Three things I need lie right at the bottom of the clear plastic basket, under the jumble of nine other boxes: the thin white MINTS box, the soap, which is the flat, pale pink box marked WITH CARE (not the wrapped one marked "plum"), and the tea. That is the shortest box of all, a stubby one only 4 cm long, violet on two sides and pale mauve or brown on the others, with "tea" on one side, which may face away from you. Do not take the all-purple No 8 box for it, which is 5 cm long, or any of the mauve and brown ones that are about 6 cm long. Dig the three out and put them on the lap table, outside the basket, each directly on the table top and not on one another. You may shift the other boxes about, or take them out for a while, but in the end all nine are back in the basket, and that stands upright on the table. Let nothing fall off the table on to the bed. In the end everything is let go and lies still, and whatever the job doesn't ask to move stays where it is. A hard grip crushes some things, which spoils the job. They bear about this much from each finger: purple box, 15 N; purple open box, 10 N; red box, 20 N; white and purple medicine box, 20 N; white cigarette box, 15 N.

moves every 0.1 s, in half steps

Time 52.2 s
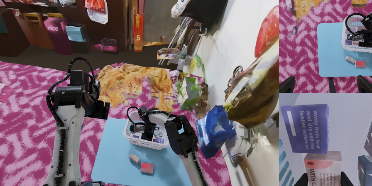C547 R517723362493599488521513597048 L456631348506590543599499488094

R501516496496500501495
R501516496498500500495
R498502500500500502505
R495486507505500503500
R492470512507500505500
R489454518511500506500
R488414521511500506500
R486374523511500506500
R485322525512500508500
R485276527514500507500
R482250534520500510500
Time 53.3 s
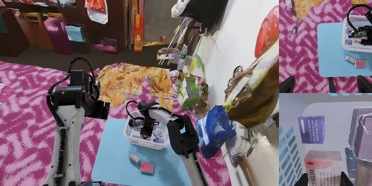C547 R514709366491599491521511597048 L456631348506590543599499488094

R484246532525502511500
R515288462516502507500
R545328395504502501500
R571386333493502497500
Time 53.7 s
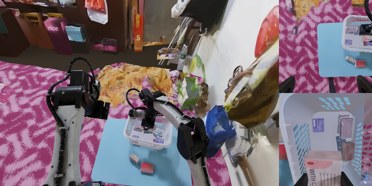C547 R516685362488599496521507598048 L456631348506590543599499488094

R573428322496502499500
R563480335500502500500
R546510360509502502500
R528540393514502507500
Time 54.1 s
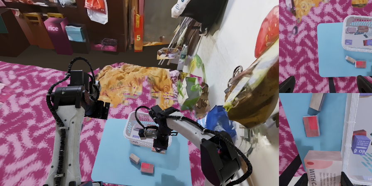C547 R530688331493599485520516597048 L456631348506590543599499488094

R519556413518504509500
R511576441521504512500
R502590459523504512500
R489594488525502513500
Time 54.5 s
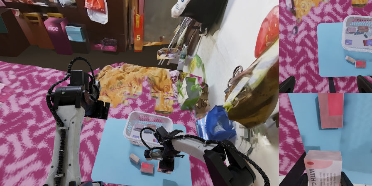C547 R537706313494598483520518596048 L456631348506590543599499488094

R479592508527502513500
R471574530525504513500
R470560534523504512500
R471524538520504510500
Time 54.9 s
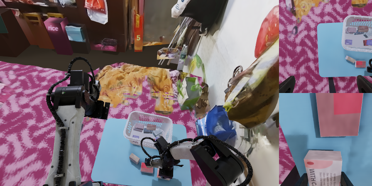C547 R538721312492599487520515597048 L456631348506590543599499488094

R472500536518504509500
R477486527514504507500
R482484520511504504500
R485484515509502502500
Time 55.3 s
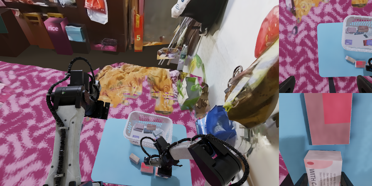C547 R536722314490599491520511597048 L456631348506590543599499488094

R486484513507502503500
R488484513507502503500
R491484514507502503500
R491484514507502503500
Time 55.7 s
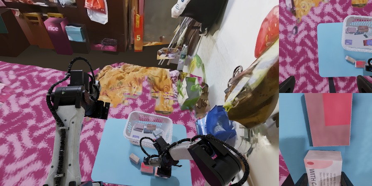C547 R535721314489599491521511597048 L456631348506590543599499488094

R493486514507500503500
R496490511
R497494507
R499498506
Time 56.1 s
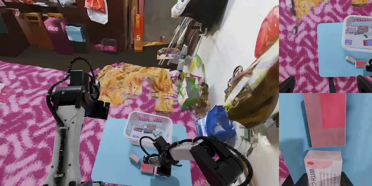C547 R535720315488599493521509597048 L456631348506590543599499488094

R499498504
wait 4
R507508495497500496500
R510518488493500493500
R510518488493500493500
R509518486493500493500
R509518486493500493500
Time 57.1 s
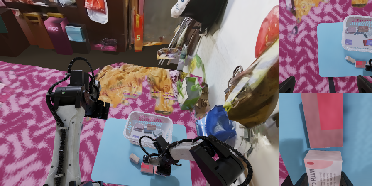C547 R534720316488599494521509597048 L456631348506590543599499488094

R509518486493500493500
R511518486493500493524
R511518486491500494524
R504502497498500498515
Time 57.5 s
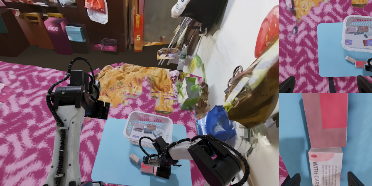C547 R535721315490599492521510597070 L456631348506590543599499488094

R496484509507500505500
R489468518512500508500
R485456525516500511500
R483422526514508509500
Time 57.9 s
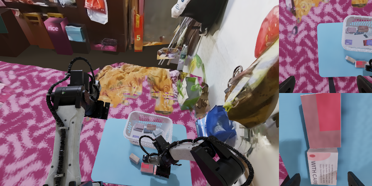C547 R534718317487599496521507598071 L456631348506590543599499488094

R486394523507516507500
R484366524501528504500
R487356519494536501500
R491368514485546499500
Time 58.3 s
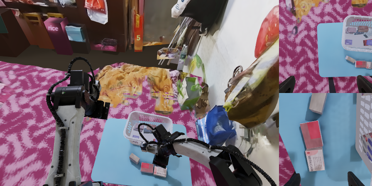C547 R528698325482598504532502595071 L456631348506590543599499488094

R492382510481554496500
R488402513477562496500
R483418520477568496500
R480446524473572497500
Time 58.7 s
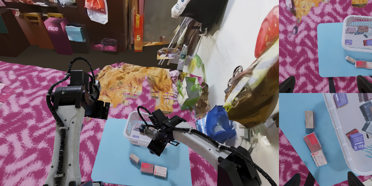C547 R523680333481598505557507582071 L456631348506590543599499488094

R477466527473574495500
R474480532473574497485
R469486539475576499485
R467496541478576500491
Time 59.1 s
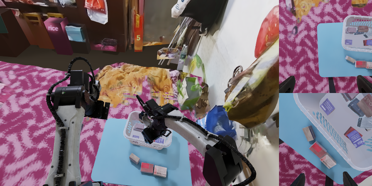C547 R518676342482598503582513556057 L456631348506590543599499488094

R465504542478576500500
R465518542478576500509
R465526542480576500509
R463540542480574502506
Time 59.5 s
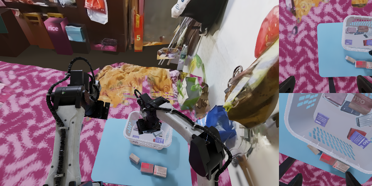C547 R512678351483599502596516523064 L456631348506590543599499488094

R462550544482570502500
R459566549484566503500
R457578551487560505500
R456596554491550508500
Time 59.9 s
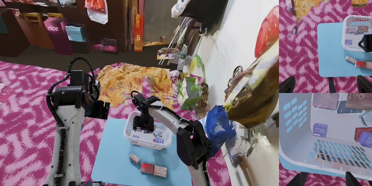C547 R508689358485599499599514492065 L456631348506590543599499488094

R451610561498540511500
R457616551502528510500
R465616542504520511500
R465588531506512511500
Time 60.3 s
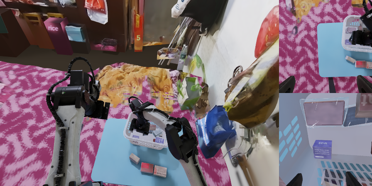C547 R503707364485599500596515478065 L456631348506590543599499488094

R464568523506506511500
R472546514504504507500
R481532506501502506500
R487518505501502506500
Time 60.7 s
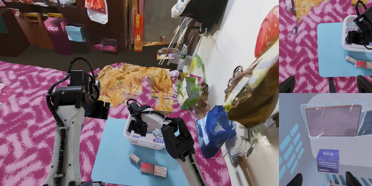C547 R501713366483599502596517477065 L456631348506590543599499488094

R491512506501502506500
R493512504
R494512501
R496512499
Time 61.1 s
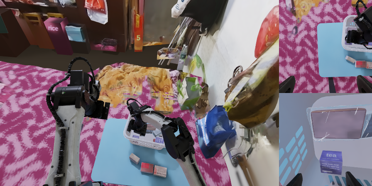C547 R500713367481598503595519477065 L456631348506590543599499488094

R499512496
R503512495
R505512493
R505508493
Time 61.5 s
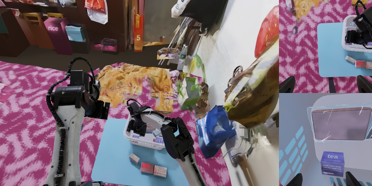C547 R499714366480598503595520476065 L456631348506590543599499488094

R505504497
hold
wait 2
R505512497
R509526496496500501500
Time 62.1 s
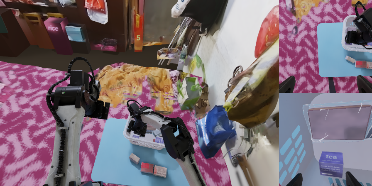C547 R500715365481598502595519476065 L456631348506590543599499488094

R511536492494500499500
R509536494494500499500
R509534492493500497500
R509530494493500497500
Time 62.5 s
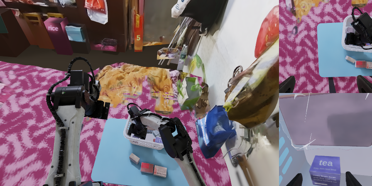C547 R501721363482598498595517475065 L456631348506590543599499488094

R508520498
R504510501
R503500505
R503496505
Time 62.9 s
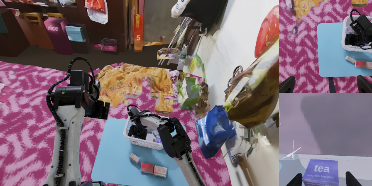C547 R501724362483598496596516475065 L456631348506590543599499488094

R503496505
R503496505
R503496505502500500476
R503498505502500500476
R503496505502500500486
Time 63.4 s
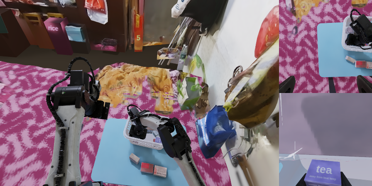C547 R501724363483598496596516475044 L456631348506590543599499488094

R505496505
R503498504
R503498504
R503498504500500500507
R503498504
R500498502
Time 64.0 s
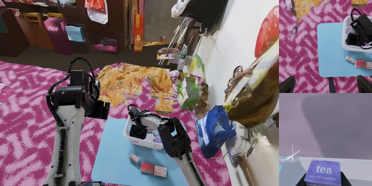C547 R501724363483598496595516475044 L456631348506590543599499488094

R498498502
R496498501
R496498501
R496498501
R496498501
R496498503
R493484505505498503500
R490470510507498505500
R487454515509498506500
R485438519514498507500
R484398524516498509500
R483356528521496512500
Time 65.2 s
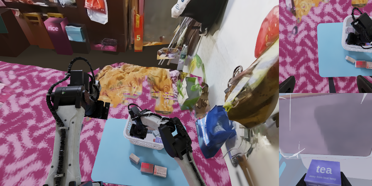C547 R501721364481598498595518475044 L456631348506590543599499488094

R502318522520494510500
R526298507518494509500
R568312481511494502500
R604336461504494497500
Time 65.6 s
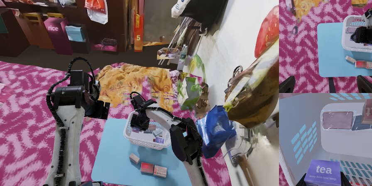C547 R503694367475597508595526480044 L456631348506590543599499488094

R637376438496494493500
R653410419492492489500
R659438409490492490500
R657448410492490491500
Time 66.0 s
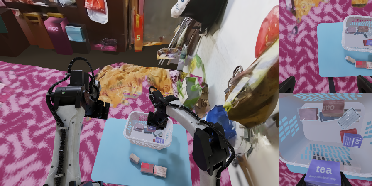C547 R527681358479598506596522480044 L456631348506590543599499488094

R655462410495488493500
R654474410495488495500
R649498409495492497500
R644514412498494498500
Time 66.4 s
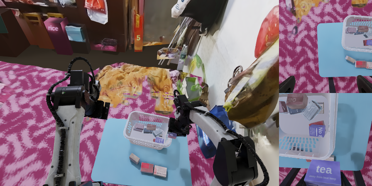C547 R553679347482598504596518479044 L456631348506590543599499488094

R618550428498500500500
R594578451502504502500
R549612478507500503500
R518632498511496502500
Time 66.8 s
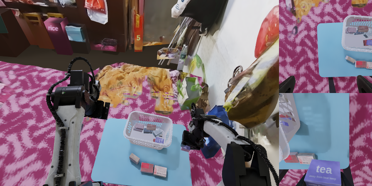C547 R569694336483599499595516473044 L456631348506590543599499488094

R499636516515494503500
R494638522513496502500
R495606525515498503500
R495578527515498503500
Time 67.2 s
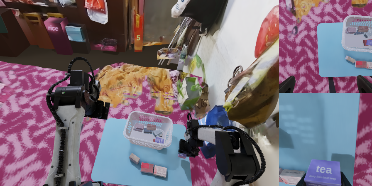C547 R569715335483599499595516475044 L456631348506590543599499488094

R495540525515498503500
R495518515511500502500
R495506505507500503500
R495504495
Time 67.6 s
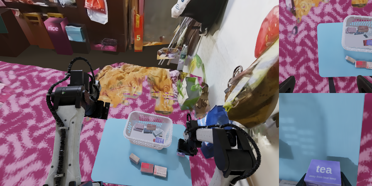C547 R569718339483598505595518476044 L456631348506590543599499488094

R494504489
R493504487
R494502489
R495500495
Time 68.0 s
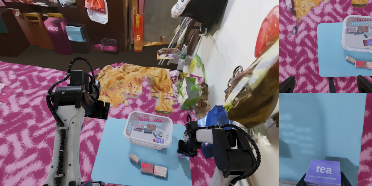C547 R569719337482598504595518476044 L456631348506590543599499488094

R496498499
R498496500
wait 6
R500496502
R501496504
R499510494496500499500
R499522486490500500500
R500530480486500501500
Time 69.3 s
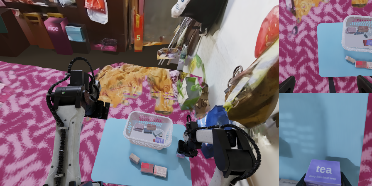C547 R568719337482598504595519476044 L456631348506590543599499488094

R499538474484498499500
R499538476484500499500
R500530480488500500500
R499522486492500500500
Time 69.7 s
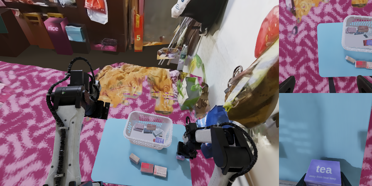C547 R568721335482598500595518475044 L456631348506590543599499488094

R500518490492500500500
R500518488492500500522
R500520488492498500522
R500500502500500500513
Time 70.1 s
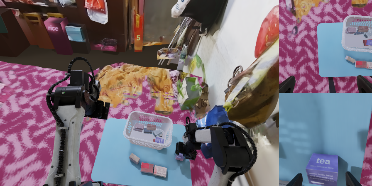C547 R568722335482598499595518475065 L456631348506590543599499488094

R500476518510500500500
R501450535520500500500
R501430549530500498500
R500400543524500499500
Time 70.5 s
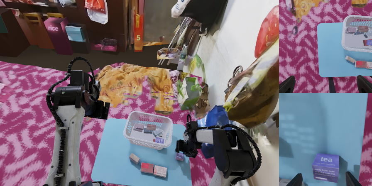C547 R569716339482598507595519477065 L456631348506590543599499488094

R500384531516500499500
R502360518506498499500
R502340512504496497500
R494340511503486493500
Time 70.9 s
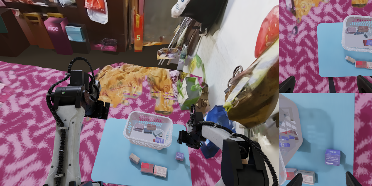C547 R569696345482597516595521479065 L456631348506590543599499488094

R485350507502476489500
R462390514501460484500
R449424520502450479500
R443456530506442476500
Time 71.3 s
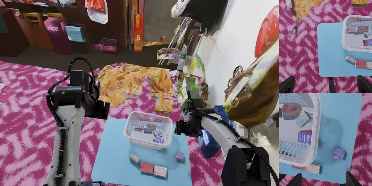C547 R560679351482597518598518499065 L456631348506590543599499488094

R445482540505440475500
R450506545507440472527
R449512551509440472527
R450518557513440471514
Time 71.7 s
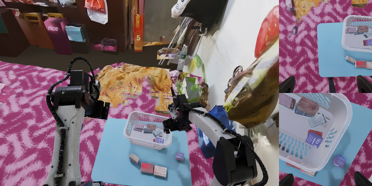C547 R549681357486598515595509529091 L456631348506590543599499488094

R448522567515440473500
R449536571517442474500
R447546580520444476500
R447564580520452480500
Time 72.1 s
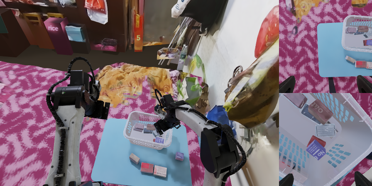C547 R540690363492599513584500555091 L456631348506590543599499488094

R445576582521458484500
R457586572520470490500
R470590563521478492500
R483568558520488496500
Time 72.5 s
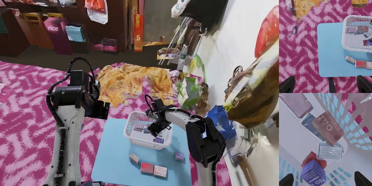C547 R533705370493599516575494566091 L456631348506590543599499488094

R493556548518492497500
R499536535513496495500
R503520524511498496500
R503510518507498495500
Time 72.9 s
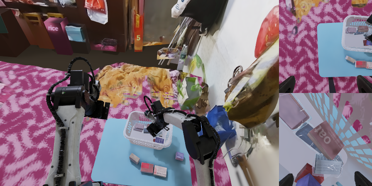C547 R532709373492598520574492567091 L456631348506590543599499488094

R505510513505498495500
R506508511505498493500
R506508511505498493500
R506508509503498495500
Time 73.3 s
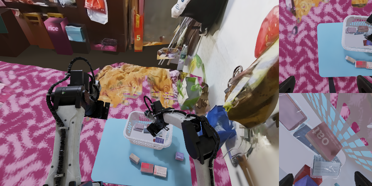C547 R533710374493597521573490567091 L456631348506590543599499488094

R503506505
R501502504
hold
hold
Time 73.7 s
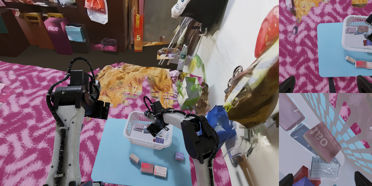C547 R533711374495597522573489568091 L456631348506590543599499488094

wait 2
R502512498497500496500
R503526495495500493500
R504536491492500491500
R502536489491498494500
R500526492493498495500
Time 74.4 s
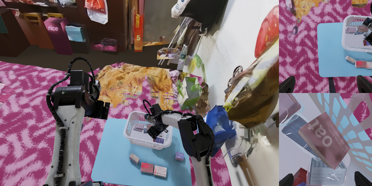C547 R534718372498599517572490568091 L456631348506590543599499488094

R499520494493498497500
R498510498
R496502501
R495496503
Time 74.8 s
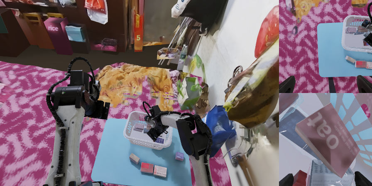C547 R535721371499599514572491569091 L456631348506590543599499488094

R495494505
R495492505
R495492505
R495492505500500500460
R495494505500500500460
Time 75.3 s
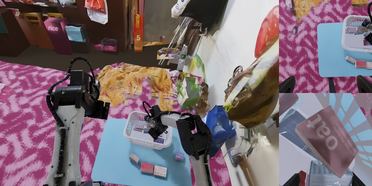C547 R535720372499599515572490569063 L456631348506590543599499488094

R496496501500500500471
R499498496498500500489
R499500494498500500491
R499500496498500500492
R499500496500500500492
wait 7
R504500497
R504486497502500502490
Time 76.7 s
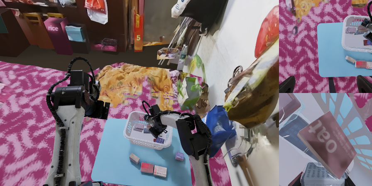C547 R534720372499599515572490569052 L456631348506590543599499488094

R502472498505500503490
R500452502511502504490
R499432506515502505490
R498422513518508507490
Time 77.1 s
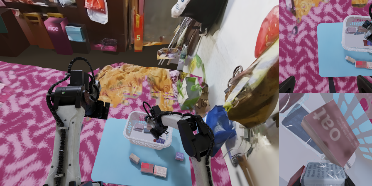C547 R535718370499599515572490569052 L456631348506590543599499488094

R498418519518514509490
R498410509511532506490
R499402494502546502490
R485406487498560498490
